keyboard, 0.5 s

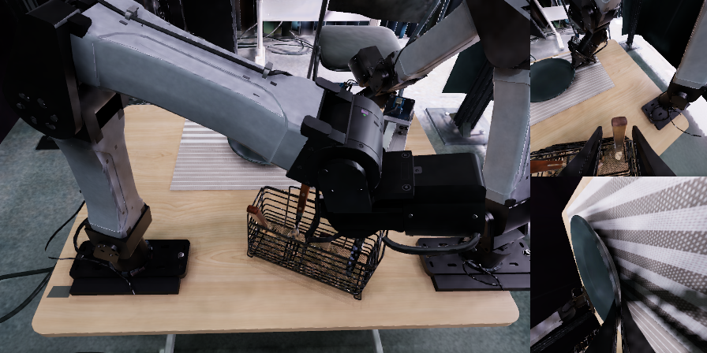R 120 523 609, -78 63 -2, 63 78 0, 6. L 163 359 305, 42 62 67, 87 -6 -49, 40. Camera 552, 0 75 67, 100 -1 0

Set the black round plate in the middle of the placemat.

R> x6 L> w1 x1
